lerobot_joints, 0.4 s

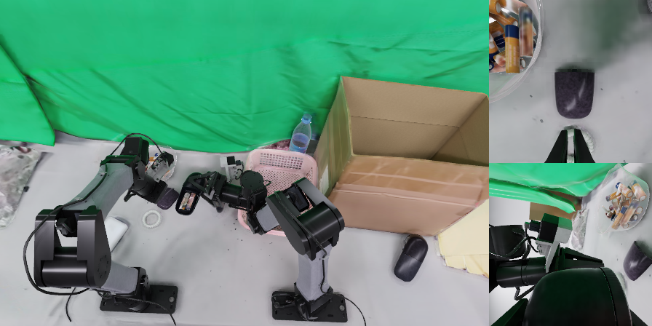R joints 33 109 34 71 -42 79, 292 101 137, 26 96 -5, 11 -8 -99, 77. L joints 3 84 53 -45 8 28, 290 229 72, 23 -11 -97, -44 -90 -1, 8. Camera -109 -40 877, 55 0 -84, 4 -100 2
{"right_j1.pos": 33.0, "right_j2.pos": 108.6, "right_j3.pos": 34.2, "right_j4.pos": 70.5, "right_j5.pos": -42.0, "right_j6.pos": 78.9, "right_grip.pos": 83, "left_j1.pos": 2.7, "left_j2.pos": 84.0, "left_j3.pos": 53.2, "left_j4.pos": -45.4, "left_j5.pos": 7.5, "left_j6.pos": 28.3, "left_grip.pos": 8}

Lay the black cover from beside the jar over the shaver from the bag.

{"right_j1.pos": 33.0, "right_j2.pos": 108.6, "right_j3.pos": 34.2, "right_j4.pos": 70.5, "right_j5.pos": -42.0, "right_j6.pos": 78.9, "right_grip.pos": 39, "left_j1.pos": 2.7, "left_j2.pos": 84.1, "left_j3.pos": 52.5, "left_j4.pos": -44.5, "left_j5.pos": 8.3, "left_j6.pos": 28.6, "left_grip.pos": 8}
